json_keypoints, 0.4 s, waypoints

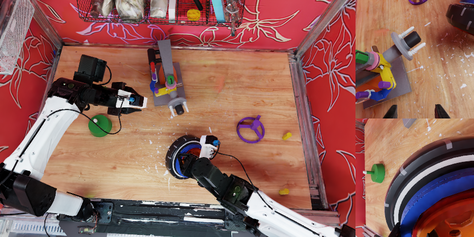R 189 -44 132, 55 57 -61, -9 -68 -72, 25. L 344 112 224, 20 -68 -71, -93 11 -36, 37. Camera 24 -38 890, 38 2 -93, 5 -100 -1
{"right": {"points": [123.3, -112.4, 205.1, 191.3, -28.5, 148.2, 187.2, -58.9, 115.9]}, "left": {"points": [320.0, 194.0, 308.2, 317.3, 115.2, 213.4, 369.9, 109.2, 233.8]}}

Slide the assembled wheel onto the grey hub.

{"right": {"points": [130.3, -117.6, 217.4, 219.9, -43.5, 186.1, 218.3, -51.9, 168.0]}, "left": {"points": [320.0, 194.3, 305.8, 316.4, 115.7, 210.8, 369.3, 109.5, 231.0]}}
